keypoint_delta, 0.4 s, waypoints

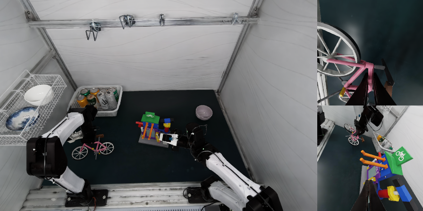R 14 680 365, -86 34 37, 20 -46 87, 0. L -392 785 390, -16 98 -10, -21 7 98, 9. Camera 879, 0 76 65, 100 1 0

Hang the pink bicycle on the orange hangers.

R500500500 L507497501484495510479500526
